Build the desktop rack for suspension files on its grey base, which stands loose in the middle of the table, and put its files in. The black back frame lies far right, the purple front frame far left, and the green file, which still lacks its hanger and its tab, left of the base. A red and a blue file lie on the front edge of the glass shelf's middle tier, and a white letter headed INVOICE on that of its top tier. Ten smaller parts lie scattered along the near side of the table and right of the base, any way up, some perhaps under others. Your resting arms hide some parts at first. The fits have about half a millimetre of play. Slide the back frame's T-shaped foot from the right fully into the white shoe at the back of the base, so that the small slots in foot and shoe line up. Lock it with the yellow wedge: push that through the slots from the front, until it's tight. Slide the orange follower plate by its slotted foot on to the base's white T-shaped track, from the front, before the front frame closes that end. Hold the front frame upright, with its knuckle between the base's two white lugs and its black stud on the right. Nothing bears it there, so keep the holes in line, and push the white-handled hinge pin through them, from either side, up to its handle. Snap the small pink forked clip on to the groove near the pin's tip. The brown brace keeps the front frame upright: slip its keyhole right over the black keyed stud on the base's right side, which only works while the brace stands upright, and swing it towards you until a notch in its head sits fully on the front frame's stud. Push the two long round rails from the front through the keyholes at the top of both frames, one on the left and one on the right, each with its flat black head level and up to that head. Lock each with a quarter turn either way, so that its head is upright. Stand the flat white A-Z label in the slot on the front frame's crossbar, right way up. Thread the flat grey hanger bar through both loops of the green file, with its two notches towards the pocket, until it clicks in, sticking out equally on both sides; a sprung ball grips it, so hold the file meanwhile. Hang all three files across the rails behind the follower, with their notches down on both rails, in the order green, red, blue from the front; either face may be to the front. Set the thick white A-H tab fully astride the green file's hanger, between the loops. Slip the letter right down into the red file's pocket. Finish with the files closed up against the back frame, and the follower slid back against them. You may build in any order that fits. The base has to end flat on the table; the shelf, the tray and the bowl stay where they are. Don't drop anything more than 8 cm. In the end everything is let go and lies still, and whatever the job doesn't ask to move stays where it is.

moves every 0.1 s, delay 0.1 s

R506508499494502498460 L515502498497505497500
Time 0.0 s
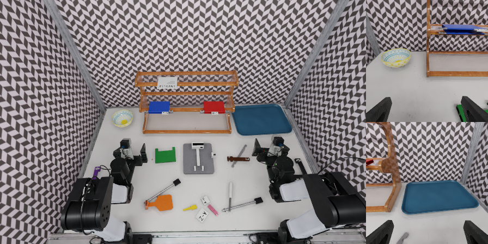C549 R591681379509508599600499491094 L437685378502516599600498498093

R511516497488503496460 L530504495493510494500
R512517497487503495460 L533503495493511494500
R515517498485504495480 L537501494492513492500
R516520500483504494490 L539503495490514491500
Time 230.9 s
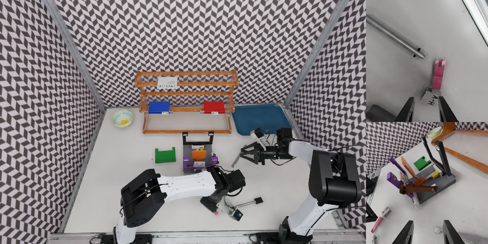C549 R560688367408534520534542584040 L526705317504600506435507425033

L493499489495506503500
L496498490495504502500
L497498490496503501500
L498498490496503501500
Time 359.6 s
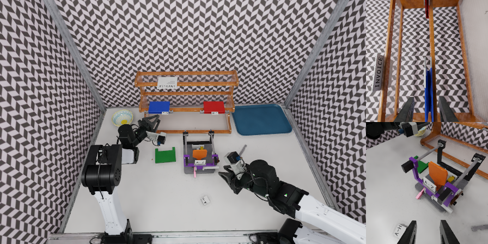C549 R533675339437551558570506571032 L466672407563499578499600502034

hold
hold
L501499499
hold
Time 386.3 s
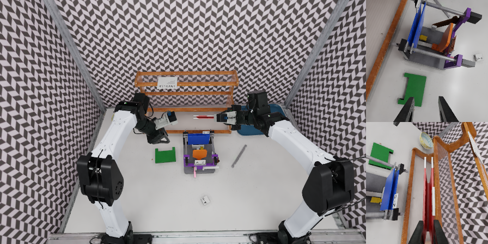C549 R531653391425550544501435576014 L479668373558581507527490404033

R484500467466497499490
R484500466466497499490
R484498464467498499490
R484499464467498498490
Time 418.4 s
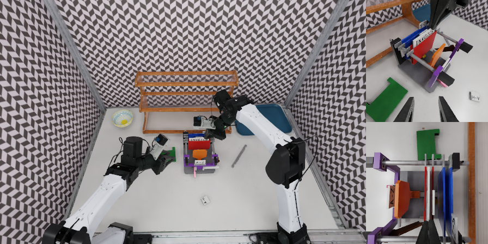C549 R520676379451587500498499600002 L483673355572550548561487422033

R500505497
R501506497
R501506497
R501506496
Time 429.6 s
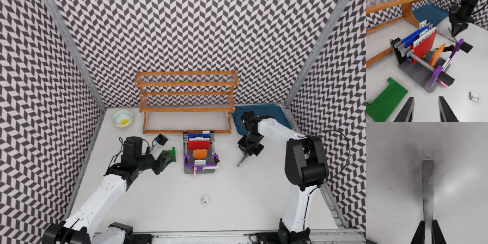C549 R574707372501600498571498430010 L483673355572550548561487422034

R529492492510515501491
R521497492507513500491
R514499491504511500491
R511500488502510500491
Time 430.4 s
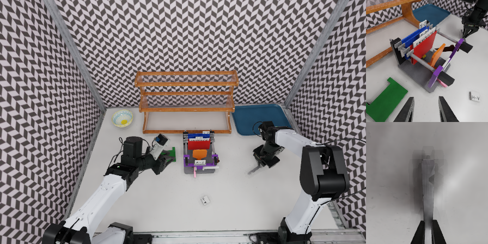C549 R588711361501600496552496414010 L483673355572550548561487422034

R499497504505501500491
R499498505505501500491
R499500504504501500491
R499499504504501500491
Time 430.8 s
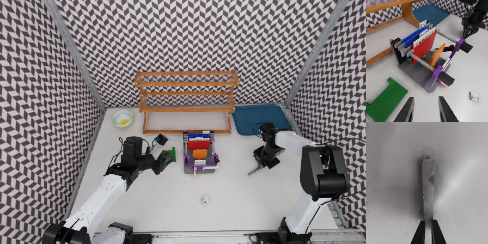C549 R588713361501600497551497414010 L483673355572550548561487422034

R499499504504501500491
R499499503503501500491
R499499503
R499499503
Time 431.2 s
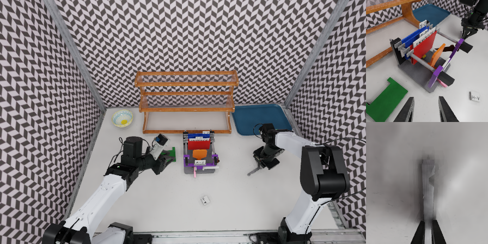C549 R588714361500600498551498414010 L483673355572550548561487422034

R499499502
R499499501
hold
R499498501
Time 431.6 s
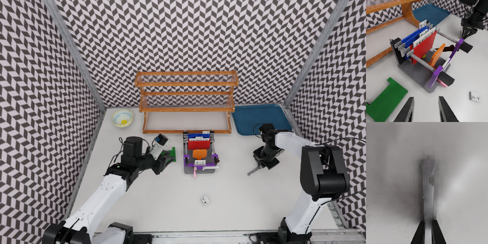C549 R588714362500600499550499414010 L483673355572550548561487422034

R499498501
R499498501
R499498500
R499498500
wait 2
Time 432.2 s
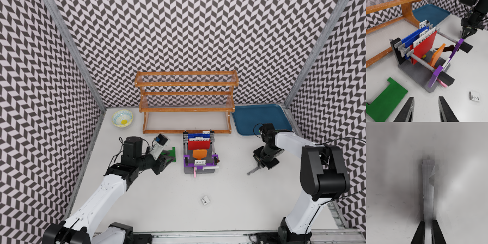C549 R588714362500600499550499413010 L483673355572550548561487422034

hold
hold
hold
hold
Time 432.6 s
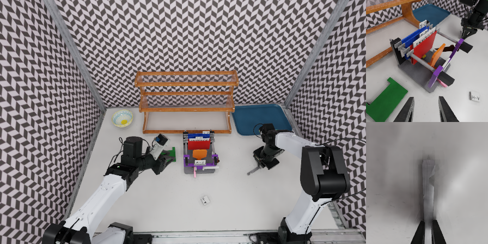C549 R588714362500600500549499413010 L483673355572550548561487422034

hold
R500499500500500500526 L494506509498493502500
R500500500500500500526 L489512519497486504500
R500496500500500500519 L484518527495480505500
R500492500 L481522531494477506500
R500487500 L479523532494475506500
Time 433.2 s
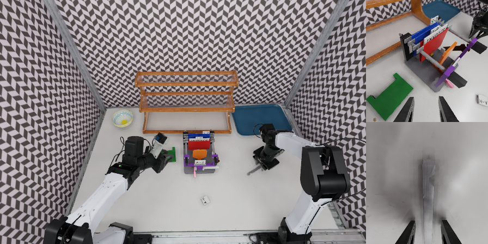C549 R588714361500600500549499413035 L481676359564555554570487430034

R500482501 L478523532494474507500
R500479503 L477522532494474507500
R500477504 L476521532493474507500
R498478502503497501500 L476517534494474507500
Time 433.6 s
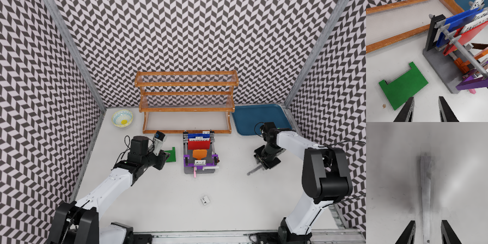C549 R588710361500600499549499413035 L475686366547565560585487448034

R495480500506493502500 L476515535496473507500
R491478497509488504500 L476516534496473507500
R488478492510485505500 L476517533495473507500
R484476488512481506500 L475517533495473508500
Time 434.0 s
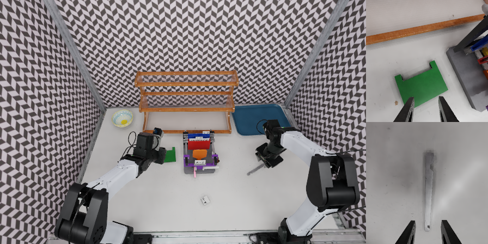C549 R588703360498600506553506416035 L469693374528573563595490470034

R480474487513479507500 L475517532495473508500
R476470486515477507500 L474520528494473508500
R474468486516476507500 L473522526493473508500
R472468484515476507500 L479516516495480507500
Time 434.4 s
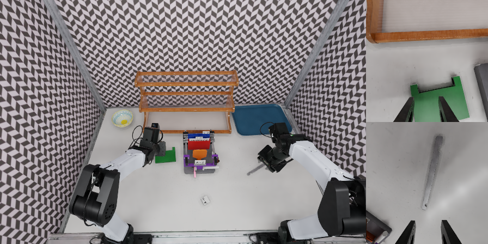C549 R583694354490598519566520428035 L464699384508577563600495494034

R472469482514476507500 L485509508497487505500
R477479486509481505500 L489504501498493504500
R477480484508482505500 L493502501499495503500
R476478482509481505500 L495501501499496502500
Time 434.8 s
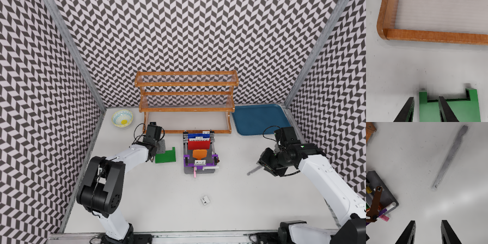C549 R577684348480593530576534445035 L461702387498579561600499505034

R478480484508483505500 L495501501499497502500
R477476482510483505500 L497502501
R475475481509483505500 L498503500
R476478483508484505500 L498503500
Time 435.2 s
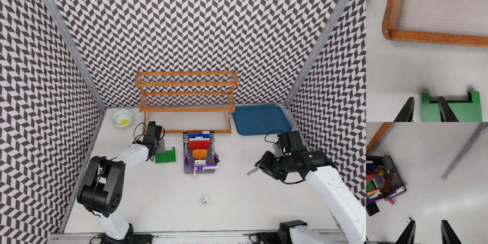C549 R571676342471589536581543460035 L460701387495580560600500508034

R476475482509483505500
R475472482510483506500
R475472484510484505500
R474467483512484506500
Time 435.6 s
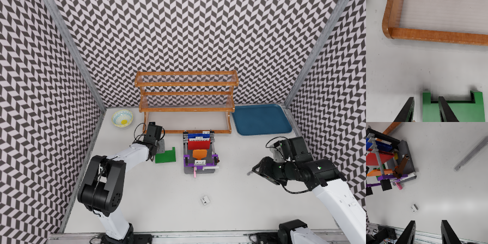C549 R565670335462584538584549476035 L459702387495580560600501508034

R473464484513483506500
R476465486512485506500
R475463486513484507500
R474461486514484507500
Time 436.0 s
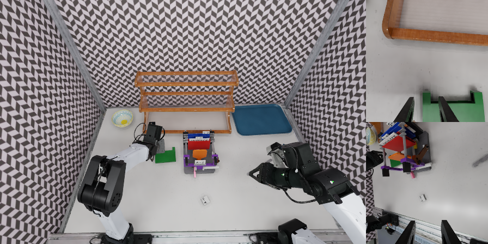C549 R559662328452578540583555494035 L459702387495580560600501508034

R476465488513486506500
R476463489514486507500
R478464491513488507500
R479464493513489507500
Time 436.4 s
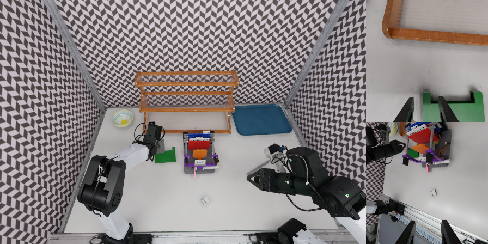C549 R553654321441570539579559513035 L459702387495580560600501508034

R483469498511493506500
R486471500511494505500
R487473500510495505500
R488473500510495505500
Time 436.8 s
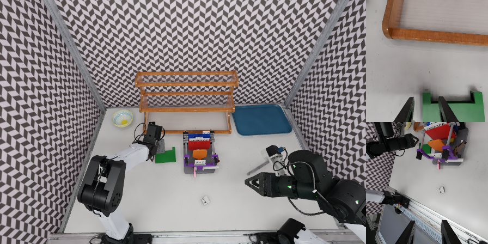C549 R549649316435566537576561524035 L459702387495580560600501508034

R489474501509496505500
R489475502509497505500
R489477502508497505500
R489477502508497505500
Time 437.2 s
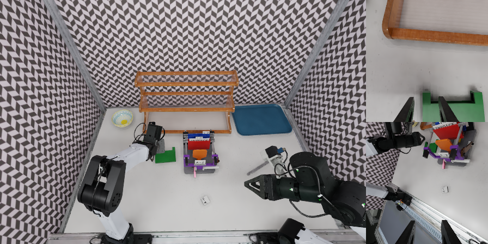C549 R547646314432565535574561530035 L459702387495580560600501508034

R490476503508497506500
R491477504508497506500
R492479505507498505500
R492480506507498505500
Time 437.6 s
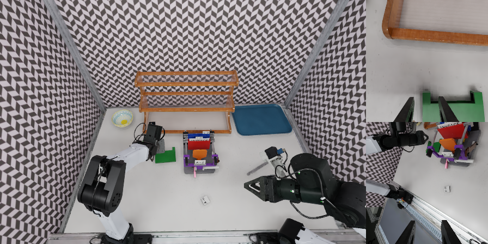C549 R547645313431564535572561533035 L459702387495580560600501508034

R492481506507499505500
R492482506507499504500
R492482506506499504500
R493484506505499504500
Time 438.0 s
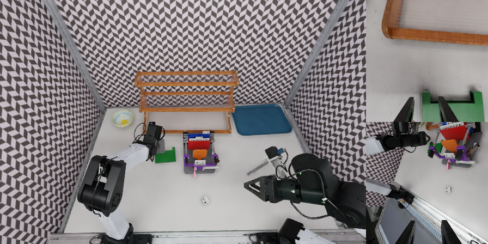C549 R546643313430562535571561535035 L459702387495580560600500508034

R495490506504500503500
R497497504
R499501502
R500503501
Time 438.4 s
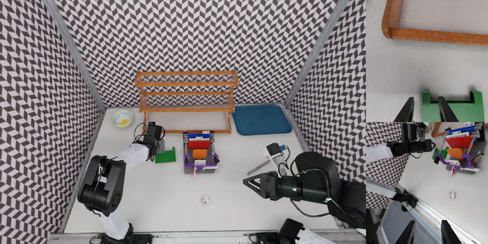C549 R545639314427557538569562538035 L459702387495580560600500508034

R500504500
R500504500
R500504500
R500504500
R500503499
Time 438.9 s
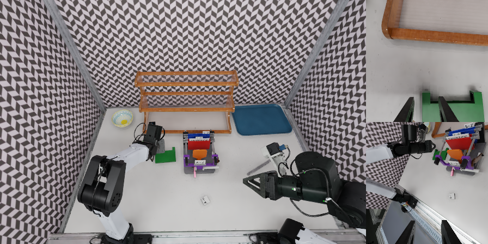C549 R544639314427557538569562538035 L459702387495580560600500508034

R500503499
R500502499
R500502499
hold
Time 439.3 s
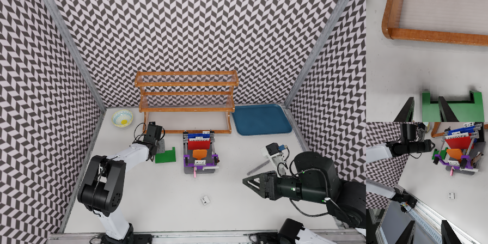C549 R544640314428558538569562538035 L459702387495580560600500508034

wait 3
L500507500
L499512500
L498516500
L498518497
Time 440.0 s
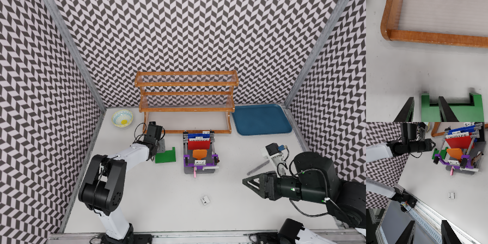C549 R544640314428558538569562538035 L460703388495579561600500508034

L498517495
L498517494
L498516494
L498515494
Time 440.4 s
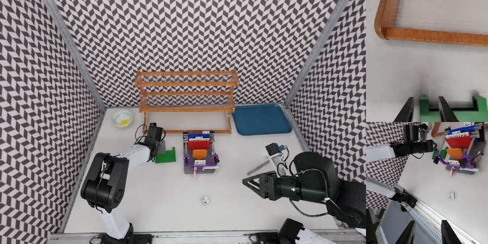C549 R544640314428558538569562538035 L460706389496579561600500508034

L497514494
L497513494
L497513493
L497514492
